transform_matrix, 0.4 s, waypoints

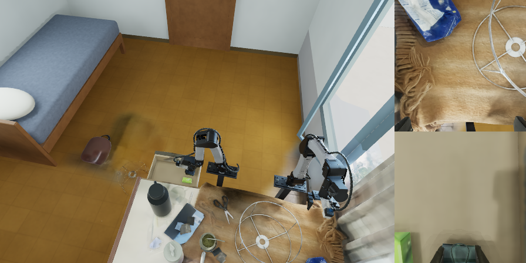R 22 -477 -97, -2 -37 -93, -100 1 2, 27. L 271 275 305, 47 0 -88, 0 -100 -1, 93. Camera 787 -227 1500, -58 -13 -81, -22 97 0
right matrix: -0.003 -1.000 -0.025 0.022 -0.931 0.012 -0.366 -0.477 0.366 0.022 -0.930 -0.097; gripper: 0.027
left matrix: 0.881 -0.002 0.473 0.271 -0.005 -1.000 0.004 0.275 0.473 -0.006 -0.881 0.305; gripper: 0.093

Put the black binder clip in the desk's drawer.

right matrix: -0.016 -1.000 -0.014 0.025 -0.910 0.020 -0.414 -0.491 0.414 0.006 -0.910 -0.091; gripper: 0.023
left matrix: 0.881 -0.002 0.473 0.270 -0.005 -1.000 0.004 0.275 0.473 -0.005 -0.881 0.305
